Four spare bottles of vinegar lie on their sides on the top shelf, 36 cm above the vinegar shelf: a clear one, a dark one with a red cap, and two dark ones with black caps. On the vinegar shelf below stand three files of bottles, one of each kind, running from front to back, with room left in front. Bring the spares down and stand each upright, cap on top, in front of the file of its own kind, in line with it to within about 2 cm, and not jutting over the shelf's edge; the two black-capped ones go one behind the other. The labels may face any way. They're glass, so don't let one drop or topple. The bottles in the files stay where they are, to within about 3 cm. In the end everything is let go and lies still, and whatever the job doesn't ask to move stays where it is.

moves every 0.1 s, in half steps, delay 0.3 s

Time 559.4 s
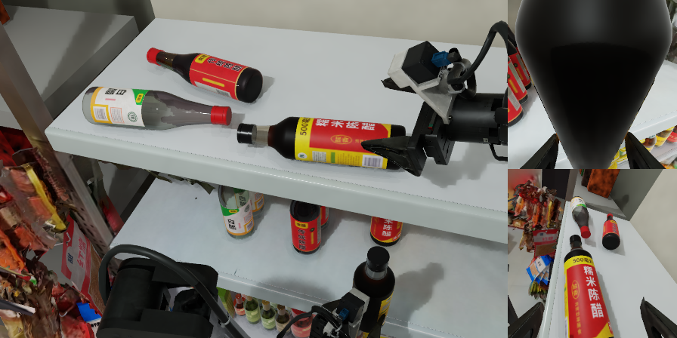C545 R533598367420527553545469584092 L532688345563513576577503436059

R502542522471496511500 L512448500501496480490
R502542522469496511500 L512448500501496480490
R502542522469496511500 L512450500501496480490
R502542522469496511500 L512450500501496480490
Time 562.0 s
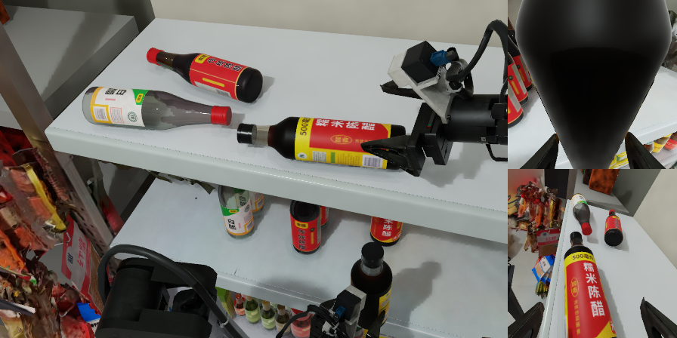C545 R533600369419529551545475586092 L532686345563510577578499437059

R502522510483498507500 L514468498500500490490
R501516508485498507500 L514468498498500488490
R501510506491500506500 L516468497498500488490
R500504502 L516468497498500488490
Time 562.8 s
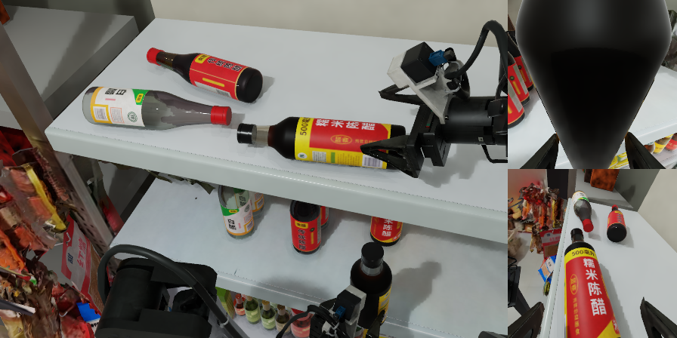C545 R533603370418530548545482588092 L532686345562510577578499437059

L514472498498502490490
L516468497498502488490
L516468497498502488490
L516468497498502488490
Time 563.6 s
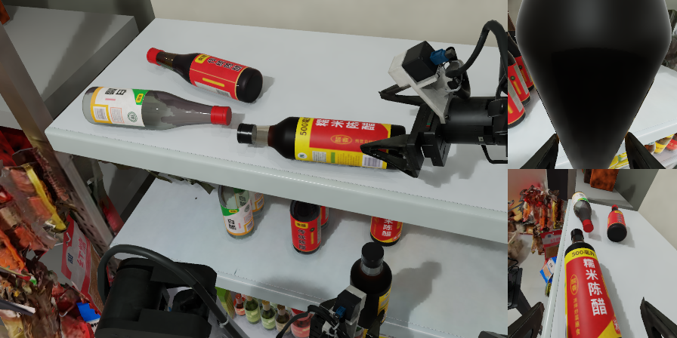C545 R533603370417530548545484588092 L533686345562511578578500438059

R484524511508480487500 L536500569490480500490
R481528509510478486500 L540494581489476498490
R484532511508480487500 L539488587491474493490
R486536512504482487500 L537488587492472491490
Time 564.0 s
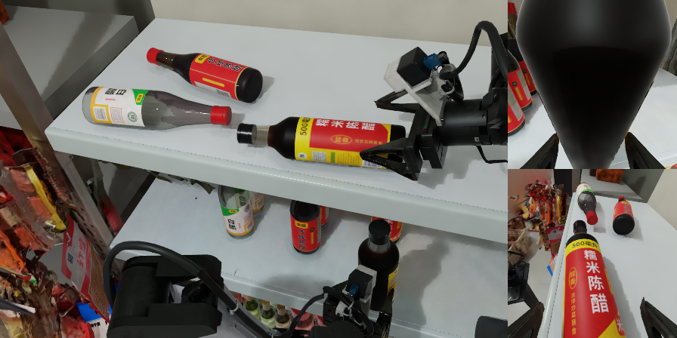C545 R532609372415535540539488591092 L538684355552513584585498448059

R488540512502484488500 L533494588493472493490
R490540512502488489500 L534500584497482492490
R492542511500490490500 L536502581501492492490
R491532510501494492460 L533508567501498494490
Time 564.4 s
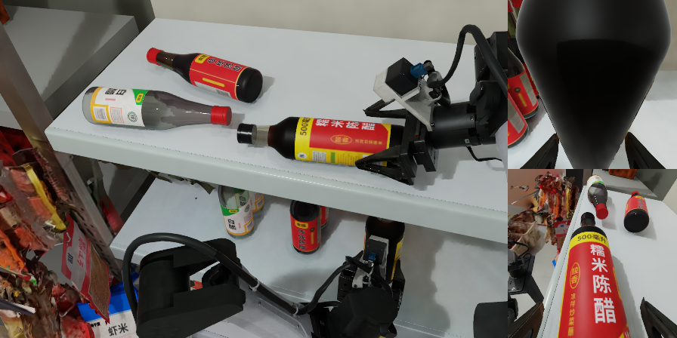C545 R530614373413537533530487594092 L543684369539517590592497461059

R493522509503494493460 L531514552
R495518507501496494460 L525522530500504502490
R495518505501496494460 L521528517501506504490
R497518505499496494460 L515536508499506508490
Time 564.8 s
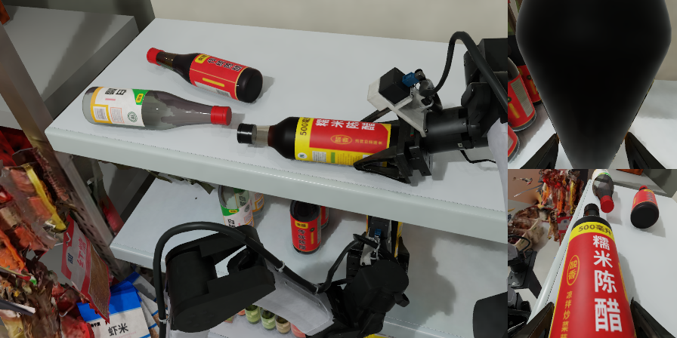C545 R529617374413539531528486595064 L546686380535517592594494466059

R499520504499496494460 L509546505496508513490
R491498497504494501490 L504550501494508515490
R484476488509490507490 L500552500492508515490
R480450479517486515490 L496542503494504513534
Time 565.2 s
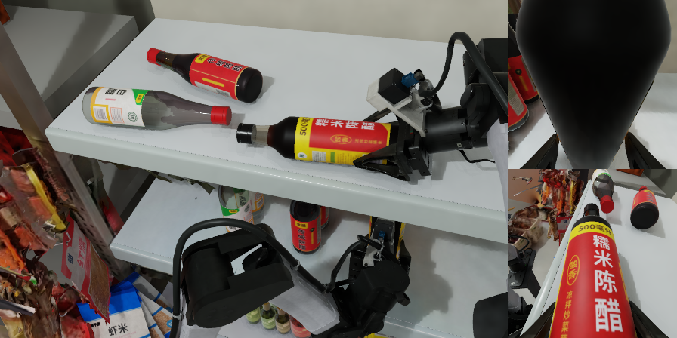C545 R529617374413539531527486595064 L548693380537519591593498463059

R474422468524480524490 L493530505497502509534
R474418466526480524490 L493528507497502509526
R475394461533476531490 L488542504494502515500
R474370456542474536490 L488546504494502515500
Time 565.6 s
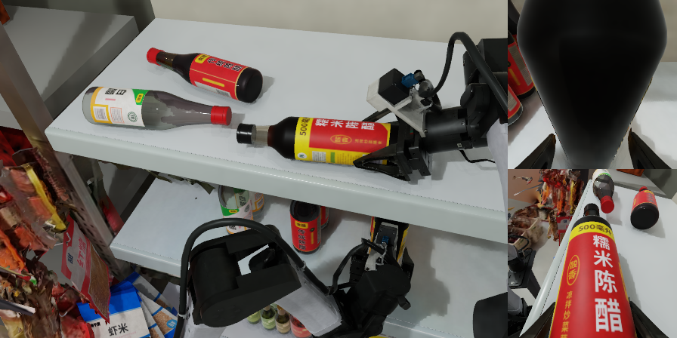C545 R529617374413539531527485595064 L549694380539520590592497461091

R474364452543474540490 L486544498494502515500
R475372447539476538490 L481544493495502517500
R478392441528480534490 L469546475493502517500
R479404435523482529490 L456546457493500517500
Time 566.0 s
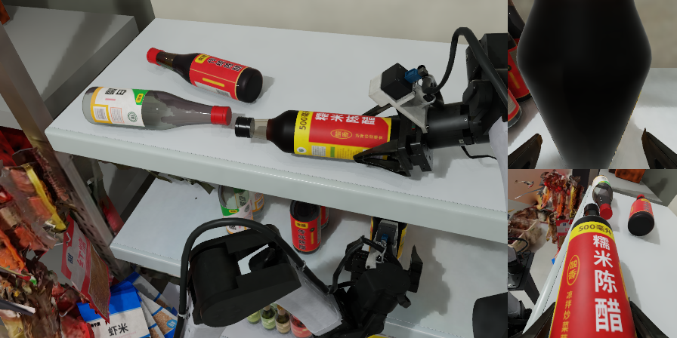C545 R529612374411533532526479594064 L549694380539519590592497461091

R477414433521482527490 L446546434493500517500
R475426437520484523490 L444548418493500517500
R476438443514484522490 L452548441493500517500
R479446447509486519490 L451528451491500510500
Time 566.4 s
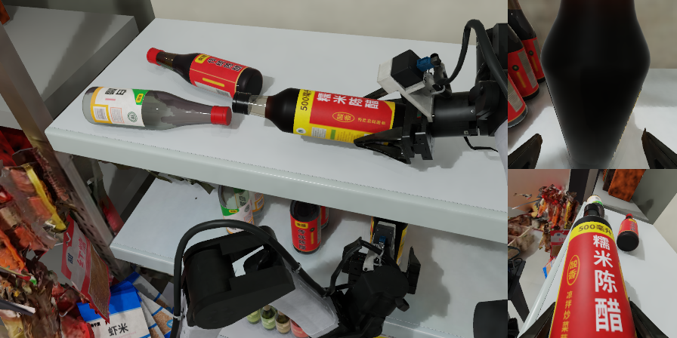C545 R529606374410525535528473592064 L547692376538519590592497462091

R480448451511488516490 L447512452489500506500
R480448451512486514490 L455514459490502504500
R479450449512488512490 L459502460489504496500
R482448452514490510490 L453504463486504498500
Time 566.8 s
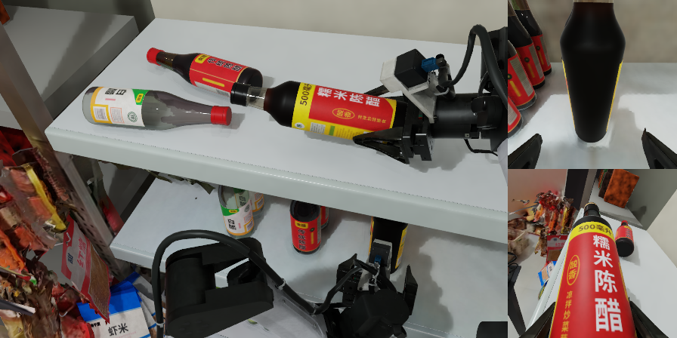C545 R529604374410521538532472591064 L542688365539520590592495461091

R482450454515492508490 L455506463486506500500
R483454456515494508490 L460492466487506492500
R483456458515494508490 L460494468485506494500
R483460458513494508490 L460494468485506494500
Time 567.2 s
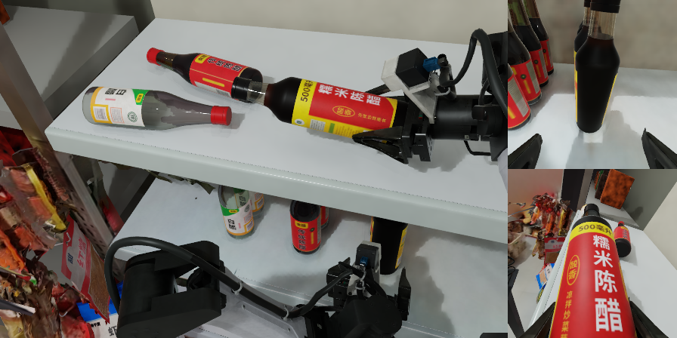C545 R529603374411520541535472589064 L538678359543520588590484460091

R481458459513494506490 L467484471484508490500
R481458459513494506490 L473480474484508488500
R481456459515494506490 L480472475484510488500
R483456458515494506490 L492484479487510492500
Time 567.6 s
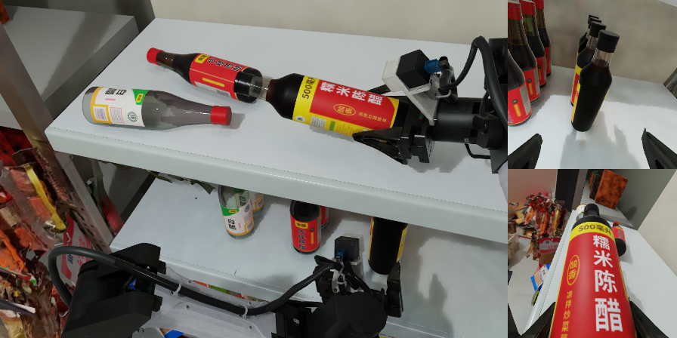C545 R529604374413519545539472588064 L533669355546519587587473459091

R481454459515494506490 L494478479486512490500
R481454461517496505490 L492478477484514490500
R481452461517496505490 L488466474484516488500
R483454460515496504490 L496476476484514490500
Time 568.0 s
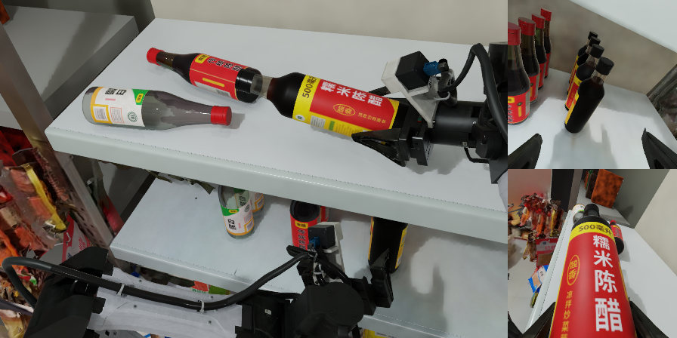C545 R529604374414518548542473587064 L528658353550517585583460460091

R484454464517498503490 L494480479485514492500
R484454466519500503490 L492482479485516492500
R484454466517500503490 L487470480484518488500
R486454466517500503490 L495478481487516492500
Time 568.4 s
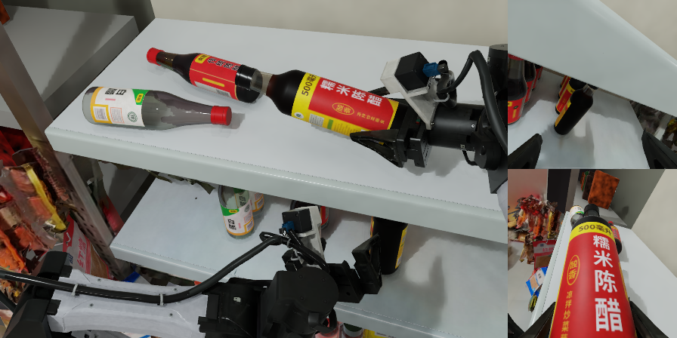C545 R529603374415516550545473585064 L524646351554515583575448460091

R487452468519500503490 L497480484487516494500
R489454469519502505490 L498482486485516496500
R489454469519502505490 L494474487485516492500
R489454467517502503490 L498482488487514494500
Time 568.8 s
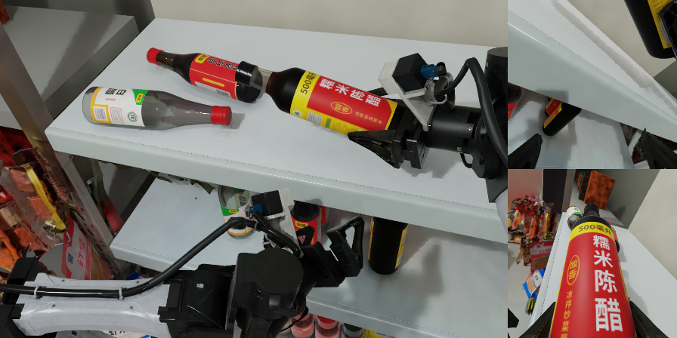C545 R529603374417515553548473583064 L517633350559511580565435461091

R489454467517502503490 L501482494487514494500
R491452469521504505490 L500478500487514496500
R495454470521506505490 L501472504485514494500
R495454470519504505490 L506482499487514496500
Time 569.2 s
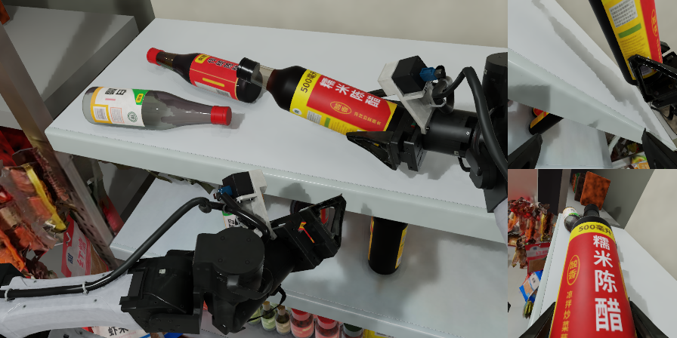C545 R528603374418513556551474582064 L511621349562507578554424463091

R493450471519504505490 L513480504487514494500
R493448473521506505490 L518480511487516496500
R493446473521508505490 L519474515487516494500
R495444472521508505490 L529478517487518494500
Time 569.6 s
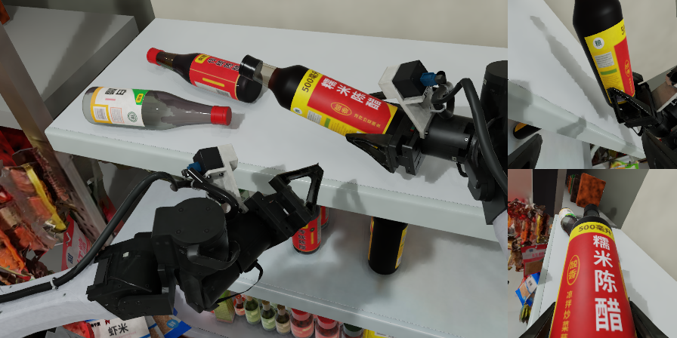C545 R529604374420511558554474580064 L506611351564503577545417466091

R495442472523508504490 L542492519488518498500
R496444474523508504490 L552506520486518502500
R496444474521506505490 L557522513487518508500
R496444474521506505490 L557528511487518510500
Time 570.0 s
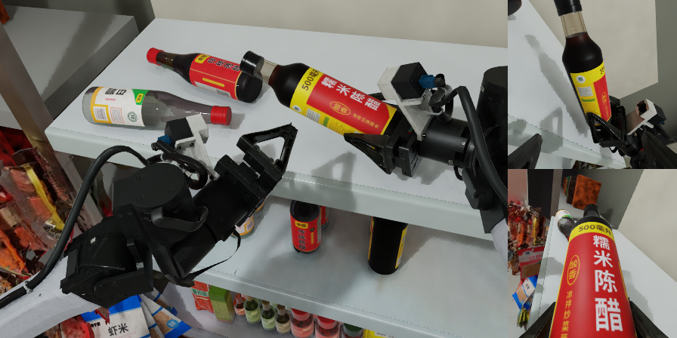C545 R528604374422509561558475578064 L501597357563495578531410469091

R498442474523506504490 L551530514487516510500
R497442472523506502490 L549530514487516510500
R497442472523506502490 L549534514488514512500
R497440472525504502490 L551538512488514514500
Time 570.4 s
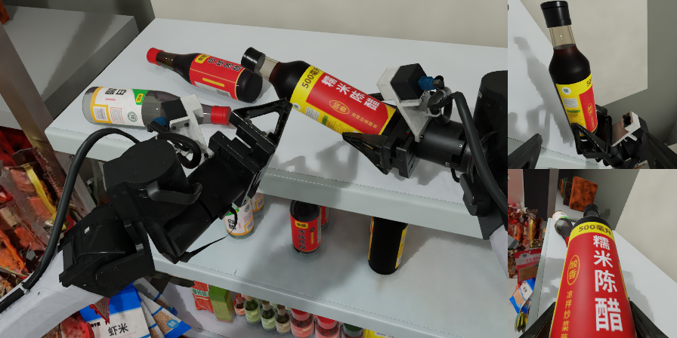C545 R528604374423507563560476576064 L501593359563493577526408470091

R497440472525504502490 L549540514488514514500
R497440472523504502490 L547542517488512514500
R497440472523504502490 L547540517490512512500
R497440472525504502490 L549544512490512514500
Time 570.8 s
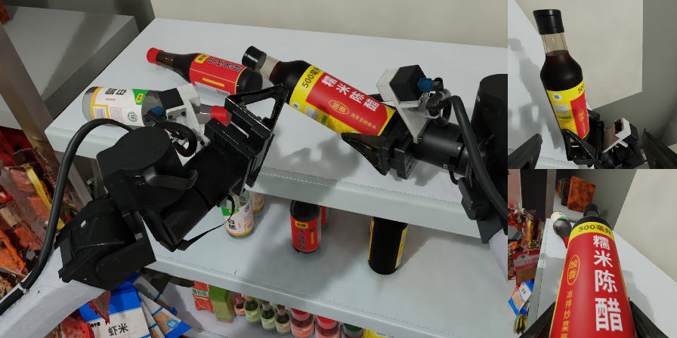C545 R528604374423507564561476576064 L501590360564491576523407470091

R499440472525504502490 L548546510490512516500
R499438470524504500490 L548548508490512516500
R499438470524504500490 L546548509490512516500
R499436470524502500490 L546548511490510516500
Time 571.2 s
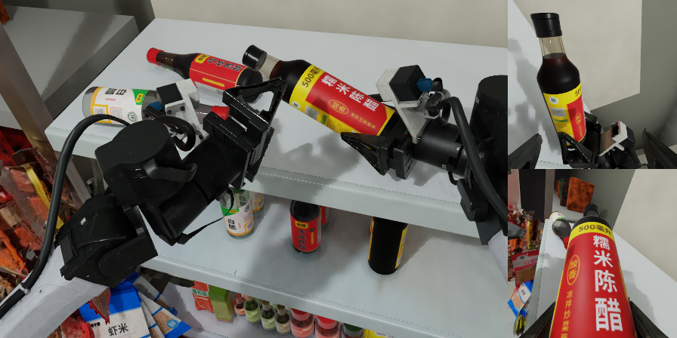C545 R528604374424506564562477575064 L501589361564491576521407471091

R497436470524502500490 L546548511490510516500
R497436470524502500490 L546548511491510518500
R497436470524502500490 L546548511491510518500
R497436468524502500490 L546550509491510518500
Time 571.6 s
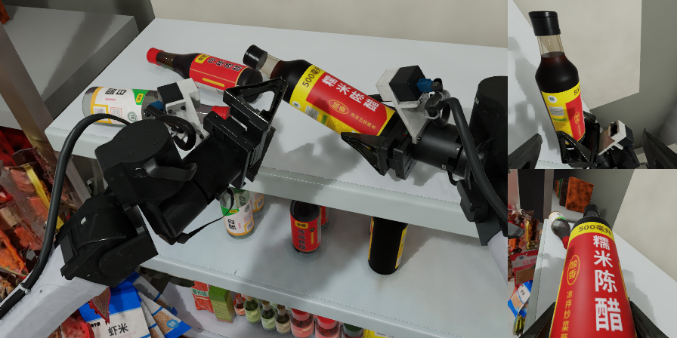C545 R528605375424506565562477575064 L501588361565491576521407471091

R497436468524502500490 L544550509491510518500
R499438470524502500490 L544550509491510518500
R500442474522502500490 L544550511491510518500
R500444478522502500490 L544550511491510518500
R500444478520502501490 L544550509491510518500
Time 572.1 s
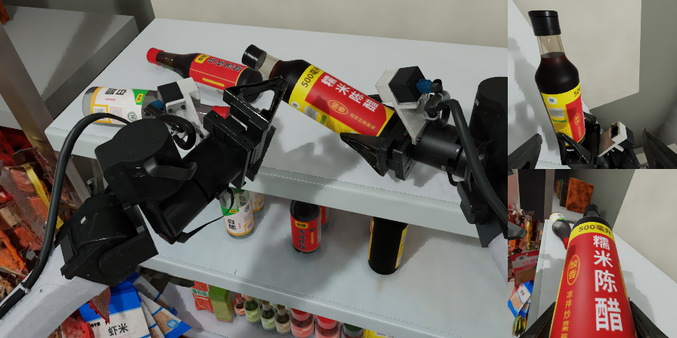C545 R528604374424506565562476575064 L501588361565490576521407470091

R500446478520502501490 L546550509491510518500
R500448478520502501490 L544550509491510518500
R500448478520502501490 L544550509491510518500
R500448478518502501490 L546550509491510518500
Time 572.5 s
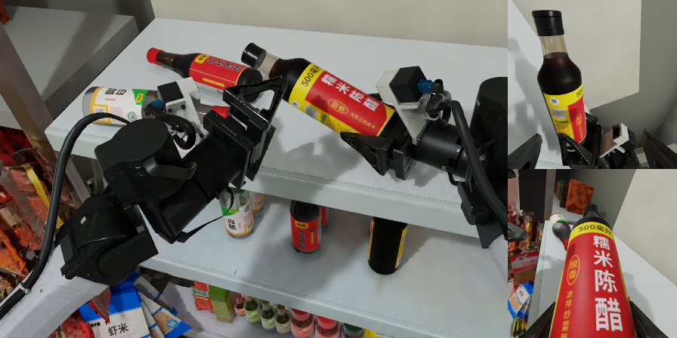C545 R528603374424505565562476575064 L501588361565490576521407470091

R500450478518502501490 L544550509491510518500
R500450478518502501490 L544550509491510518500
R500450478518502501490 L544550509491510518500
R500450478518502501490 L544550509491510518500
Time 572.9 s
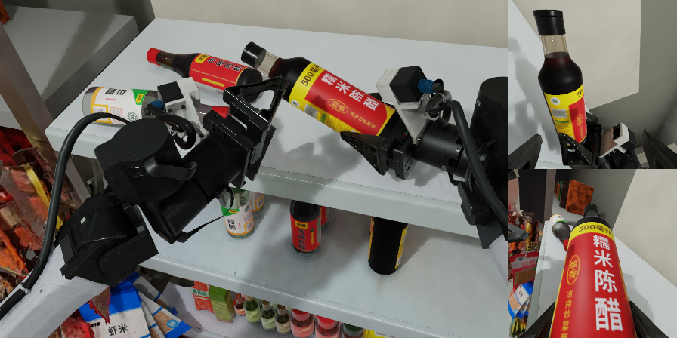C545 R528603374424505565562475574064 L501588361565490576521407470091

R500450478518502499490 L544550509491510518500
R500450478518502499490 L540546508490508514500
R500450478518502499490 L527532506493506509500
R500448478520502501490 L512520502497502505500
R500448478520502501490 L506516501
R500448478520502501490 L504516501
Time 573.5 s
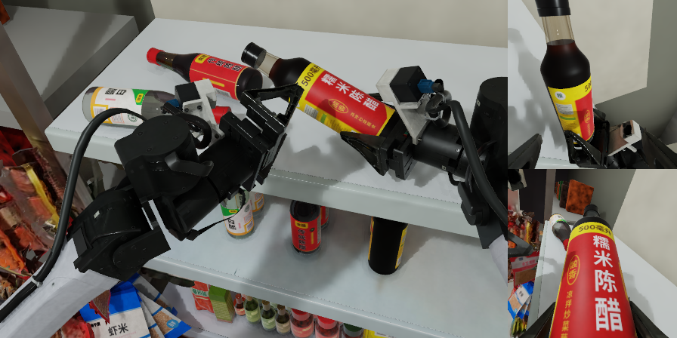C545 R528603374424505565562476575064 L506593362568497573525407473091

R500450478518502499490 L504516501
R500450478518502499490 L504516501
R499450480518502499490 L515528520491498506500
R499450480520502501490 L527536540487494506500
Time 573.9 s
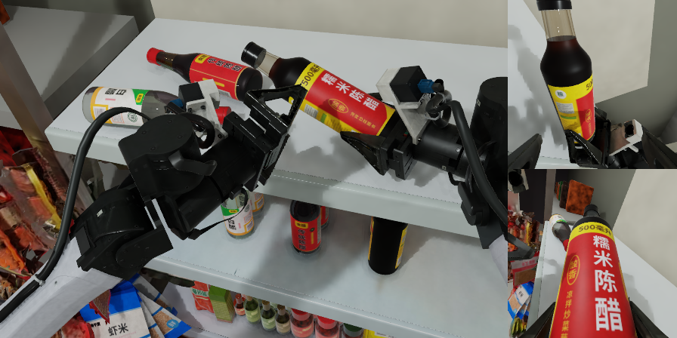C545 R528603374424505565562475574064 L506593362568497573525407473091

R499450480520502501490 L542540558481490507500
R499452482518502499490 L551536561481492507500
R499456482516502499490 L539518550486492502500
R499456482518502499490 L527496538491494497500
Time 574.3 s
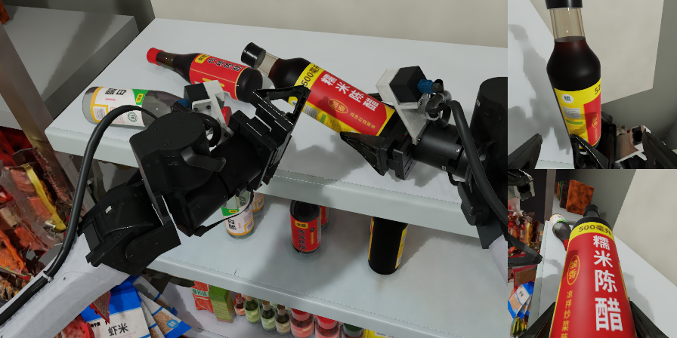C545 R528603373424504565562475574064 L510598367565503576529407479091

R501456482518502499490 L517482528495496495500
R498454478518500499490 L514484526495496497500
R498454478518500499490 L514488522496496499500
R498454478518500499490 L509490517
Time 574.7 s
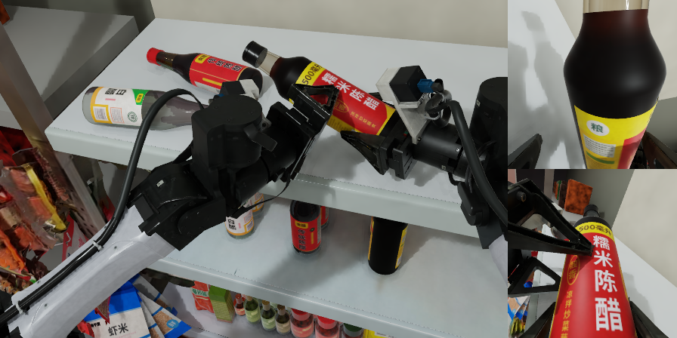C545 R528603374425505566563475574064 L517603376562512577534407487091

R498454478518500501490 L507488515
R498454478518500501490 L505488515
R500456478518500499490 L507488517500498498500
R500456478518500499490 L505488515
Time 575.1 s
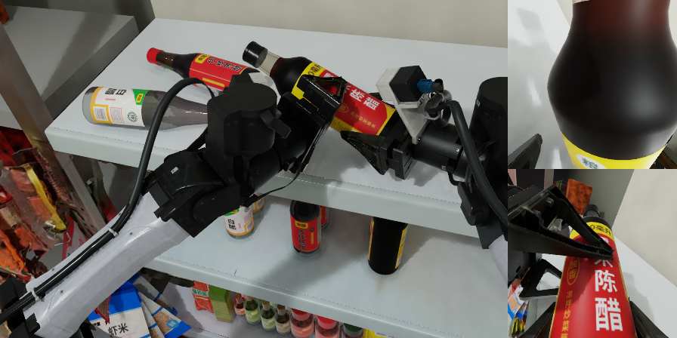C545 R528603374425505566563476574064 L520604379561515578535407490091

R500454476518500499490 L504488512
R500454476520500499490 L501488508
R500452474520500499490 L501488506501498496460
R500452474520500499490 L501488504501498496460
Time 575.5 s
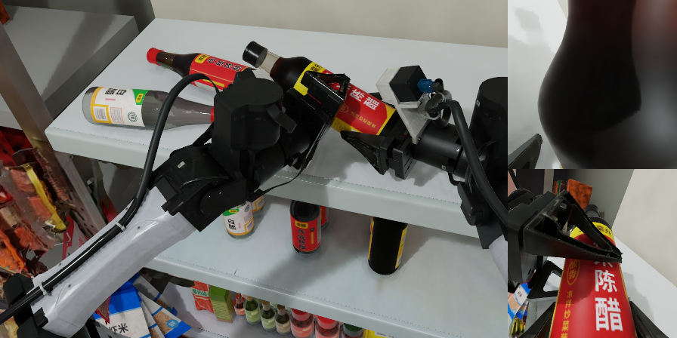C545 R528603374425505566563476574064 L521604380561515578535407491091

R502448475520500501490 L499500504498496502460
R502444475522502500490 L497506505498494502460
R500444478522502498490 L497506505498494502460
R500444478522502498490 L495506505498494502460
